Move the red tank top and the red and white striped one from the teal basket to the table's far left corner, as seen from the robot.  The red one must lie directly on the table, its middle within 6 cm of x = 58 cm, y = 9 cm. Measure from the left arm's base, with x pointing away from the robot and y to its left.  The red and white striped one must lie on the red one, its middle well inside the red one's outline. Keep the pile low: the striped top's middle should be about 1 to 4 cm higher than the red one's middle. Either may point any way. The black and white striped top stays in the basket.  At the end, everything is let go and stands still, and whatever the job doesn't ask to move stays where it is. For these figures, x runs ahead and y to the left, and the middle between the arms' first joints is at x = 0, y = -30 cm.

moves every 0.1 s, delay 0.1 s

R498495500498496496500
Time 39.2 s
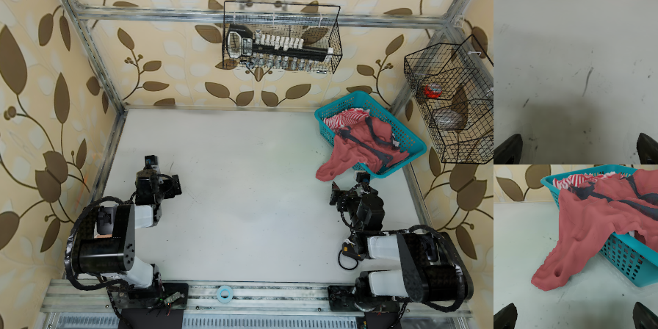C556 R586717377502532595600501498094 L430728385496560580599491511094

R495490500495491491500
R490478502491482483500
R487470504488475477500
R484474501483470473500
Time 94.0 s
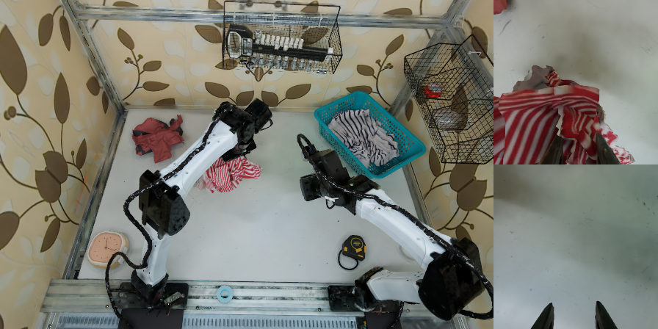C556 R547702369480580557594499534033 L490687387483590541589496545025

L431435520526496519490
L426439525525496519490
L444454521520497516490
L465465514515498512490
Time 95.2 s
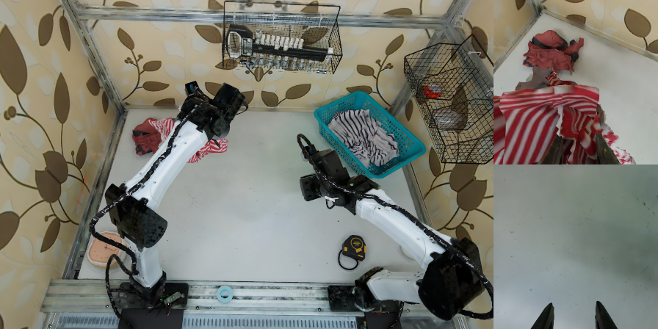C556 R547702369480580557594499534033 L467666394466570563588501547025

L498499500
L501502500
L502503500
L501503500
L501502501
L501502500
L502502500
L502502500
L501502500
L501502500
R494492505499496505500 L505503499500503500490
R487485510498491511500 L509503497500507500490
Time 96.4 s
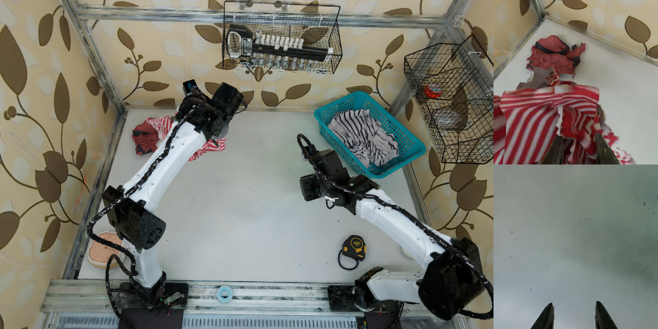C556 R547702369480580557594499534033 L467665394465568564588501547025

R473471519497484520509 L516503493500513500490
R463457528497478528509 L523498489501518499490
R453449530496473534511 L529494488502522497490
R449448526496469536507 L531493489503523497490
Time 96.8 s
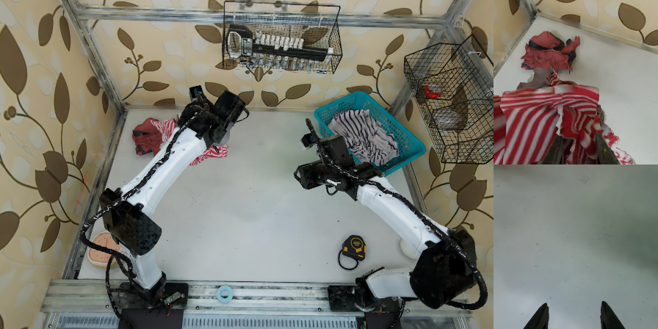C556 R541695376459576550588518544043 L470668391471569566593504537025

R448448522496467538510 L531495491502524497490
R448447518495467538507 L532497491502524497490
R449444518496467539510 L533497491502525497490
R451442518496467540506 L534497491502525497490
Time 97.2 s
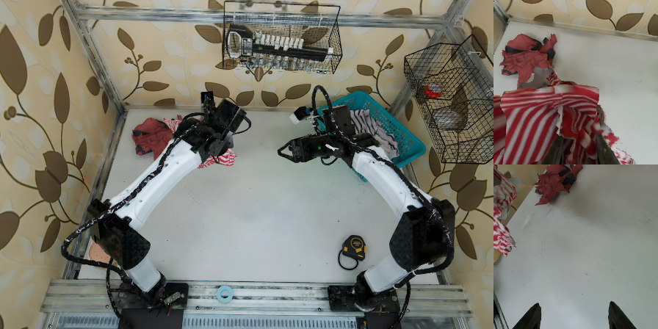C556 R527682387424558531562548561055 L477669387486570570599503516025

R467455508498475530500 L527494495503519496490
R483469500499484519500 L519492499503512496490
R495479493500491511500 L512493501502507497493
R499482497502495507500 L510494501502505496493
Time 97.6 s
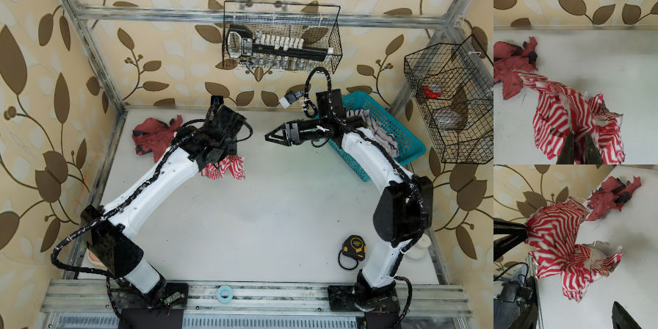C556 R517673391408537511534564569060 L482669385497570572600503501007

R500486500502497505500 L509494501502504496494
R501487502503498504500 L508494501502503496494
R501490502502499503500 L506494500502502497495
R501494502 L503497499
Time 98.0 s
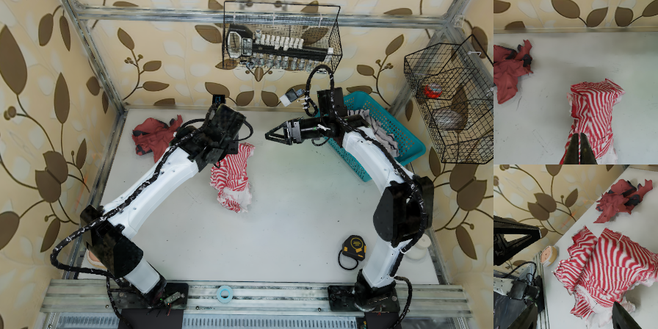C556 R517669390406533508529565570060 L484668386501568573600501498000

R500500500 L500500500500500500500
R500500500 L500500500500500500500
hold
hold
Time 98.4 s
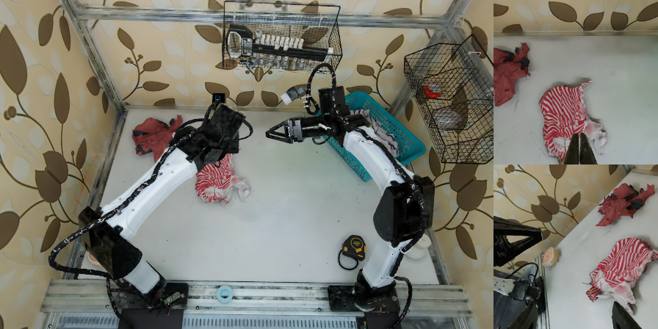C556 R517668390405531508528565571060 L484667386502567574600499498000

hold
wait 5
R506501498500500499505 L499511504498500501514
R512501496500500499505 L499520508496500501509
R524501491500500499513 L500538516492499502522
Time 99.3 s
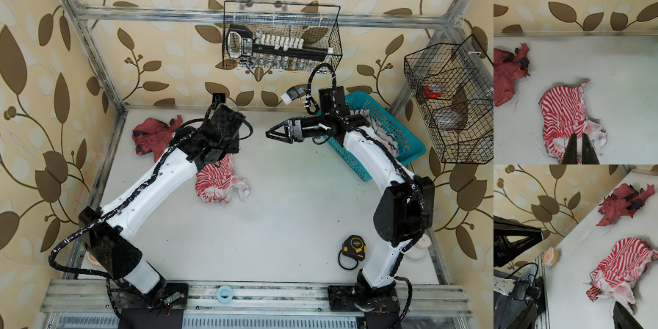C556 R518668390405531508528565571063 L484667386502568574600499497006

R532500485500500500510 L502552523489499502515
R537498479500498500515 L502565530487499502527
R537496474500497501510 L502571531486499503518
R536495472500496501515 L502569530486500502526
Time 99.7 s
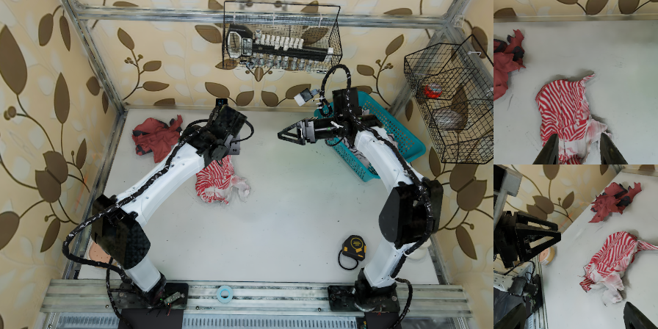C556 R528669390406532512531565570081 L484681391500575567600502498037

R535497471500496501510 L503564530488500501518
R522499474499496501506 L503563530488500500526
R509498478499496501500 L503563530488499500518
R500497482499496501500 L503562531488499500526
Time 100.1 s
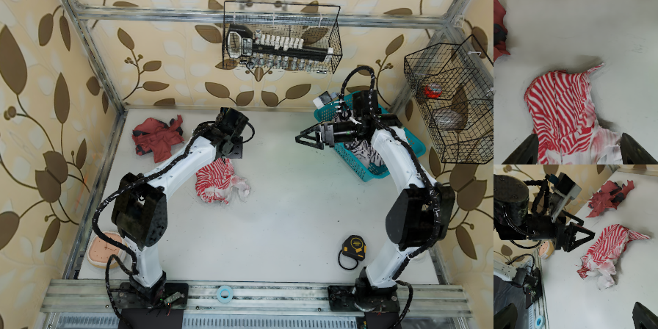C556 R539669387406533512532564570093 L484701398497583555600505499071

R497496484499496502500 L503559532489499500518
R497496486500497502500 L502538523493500500509
R497495487500497502500 L501521514496500499500
R498496489 L500507507
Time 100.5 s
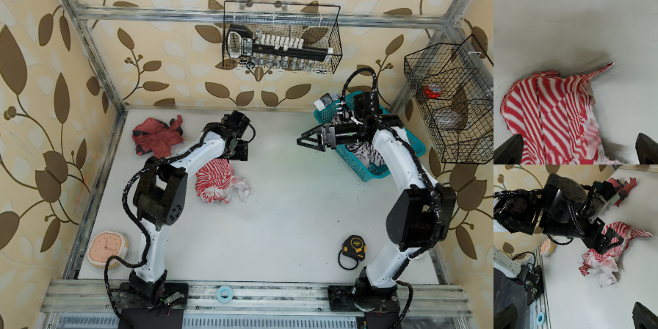C556 R539669385406532511530564570093 L485718405495589545600506499092

R498497493 L500502507
R498500496 L499502506
R498502498 L498503505
R499502499 L498505504
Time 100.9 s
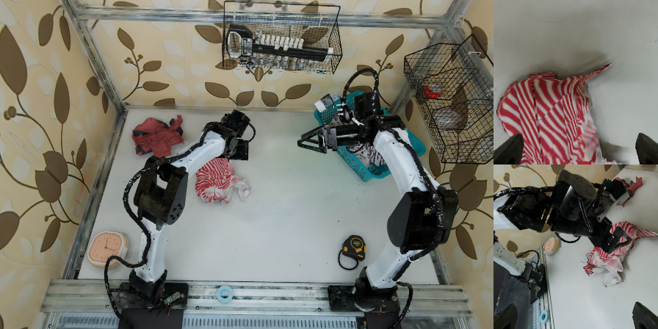C556 R539668383405531509528565571093 L486717406497589546600505498092

L498507502
L499508500
L500504499
L500500500
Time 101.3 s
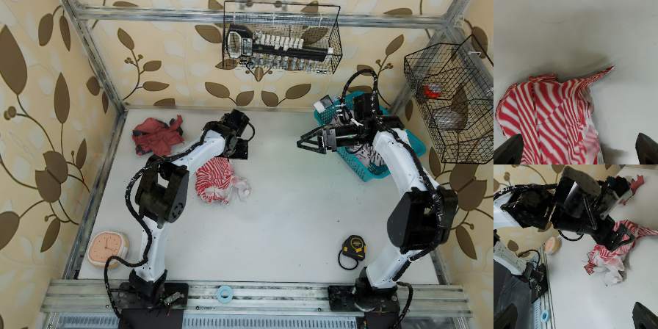C556 R539668383405531509528565571093 L486719407496589545600505499092

hold
hold
hold
hold
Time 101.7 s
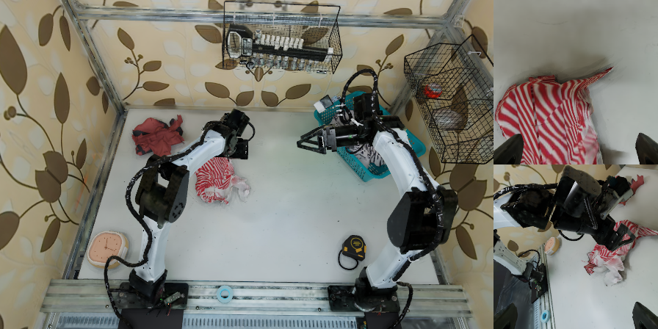C556 R539668383405531509528565571093 L486719407496589545600505499092

hold
L499508502
L498516506
L498531513
L498543518
L499544515
L500539511
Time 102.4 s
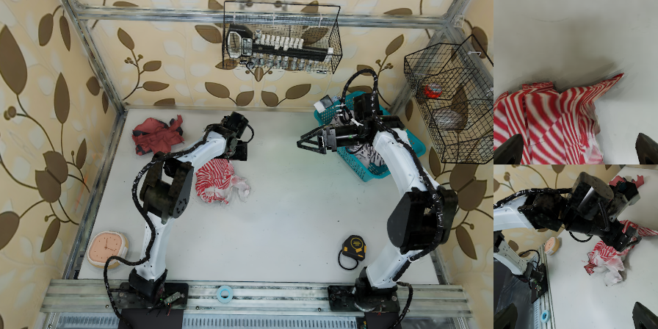C556 R539668383405531509528565571093 L485727411495590544600505500092

L501531507
L501536502
L498535497498500501482
L495534491495500502482
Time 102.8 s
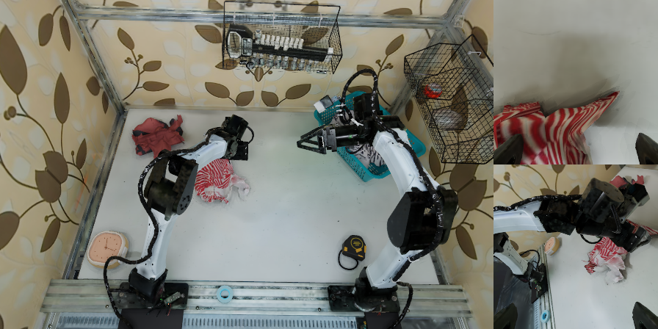C556 R539668383405531509528565571093 L486732416498587549600503499089

L493532488494500503460
L492529486493500503460
L493523488494499502460
L497518490495500501460
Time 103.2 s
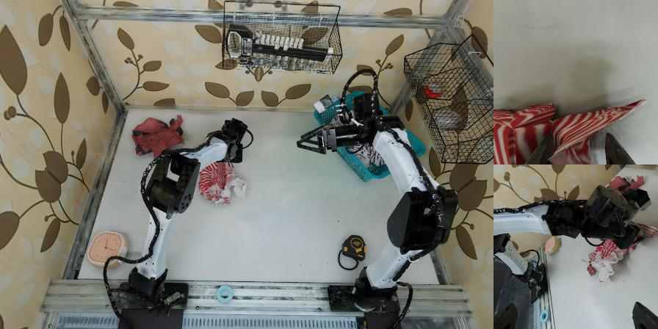C556 R539668383405531509528565571093 L485736416496587549600504499038

L499518489495500501465
L500518489495501501466
L499517489495501501466
L499517490496500501490
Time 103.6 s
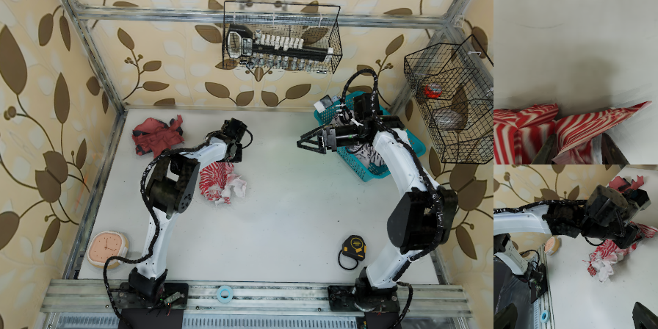C556 R539668383405531509528565571093 L485736416496587549600504500035

L498516490496500501490
L498516490496500501490
L497516490495500501490
L498516490495500502490
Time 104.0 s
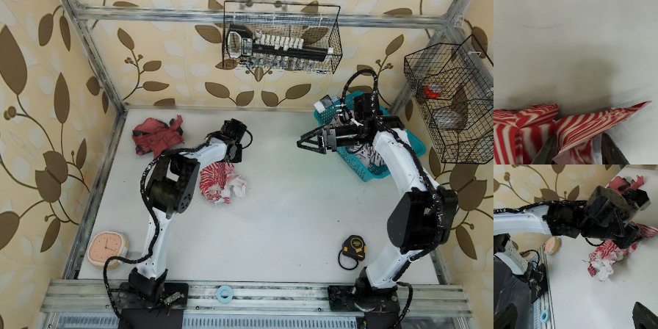C556 R539668383405531509528565571093 L485736416497587549600504500035

L498516490495500502490
L498516490495500502490
L497515491495500502490
L497516491495500502490
L497516490495500502490
L497516490495500502490
L498516490495500502490
L497516490495500502490
L497516490495500502490
L497513491495500501490
L497510491495500501490
L497505491495499501490
L498500491495499501490
L497495492495499501490
L497489493496499500490
L496481493497497500490
L495473493498495499490
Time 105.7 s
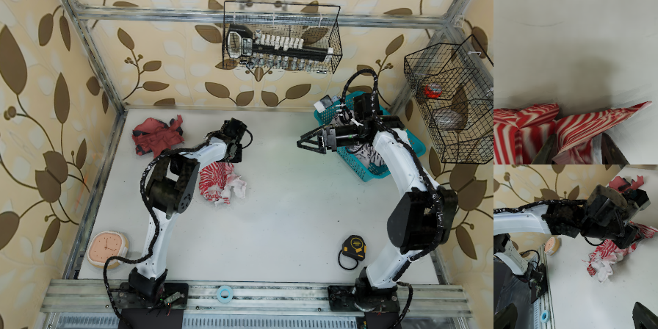C556 R539668383405531509528565571093 L485736415496588548600504500035

L493465493499493499490
L493457495502492498490
L495458498503493498490
L497459502505495498490
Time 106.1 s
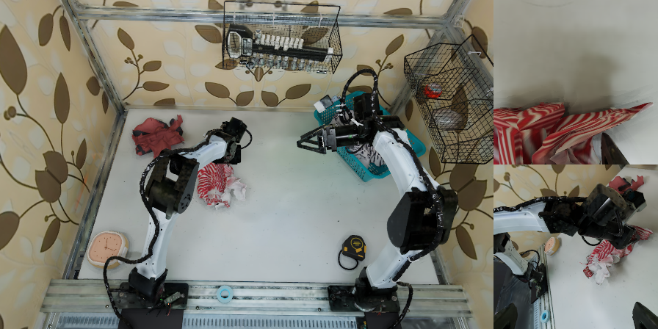C556 R539668383405531509528565571093 L483735412494591541600505504035

L499460507507496498490
L501460509508497498490
L501460510509498497490
L501460511509498497490
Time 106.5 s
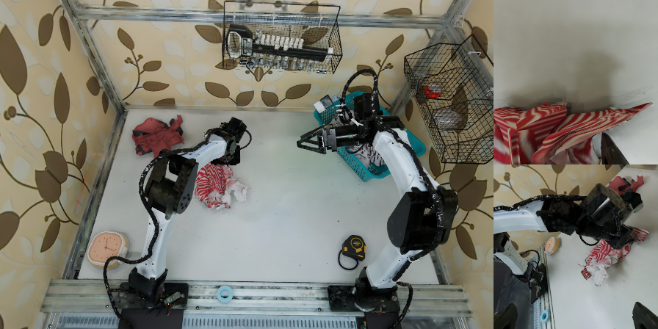C556 R539668383405531509528565571093 L482735410492592539600506505035

L501464510509498498490
L501473509507498499490
L500487506504499500490
L500500502
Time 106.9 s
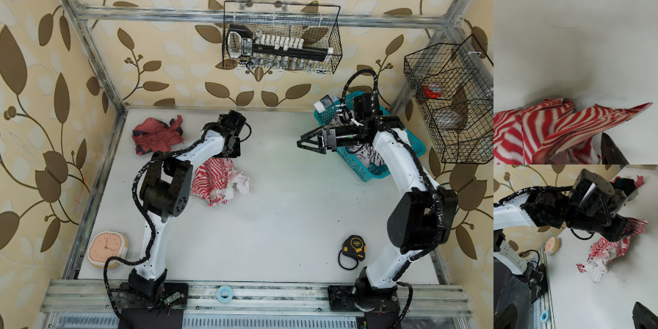C556 R539668383405531509528565571093 L483724413494589546600503508035

L500505499
L500505499
L500505499
L499505499
L500505499
L500505499
L500505499
L499505499
L499505500
L500497499499502501490
L501489499499503502490
L502473498498506504490
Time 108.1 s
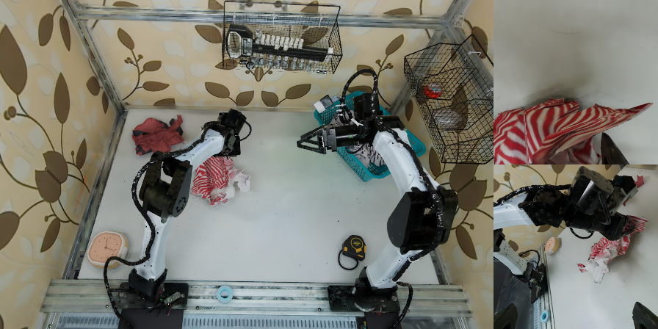C556 R539668383405531509528565571093 L483724413494588546600503508034

L503457498498508505490
L504447498498510505490
L503446496497511506490
L501452492495513508490
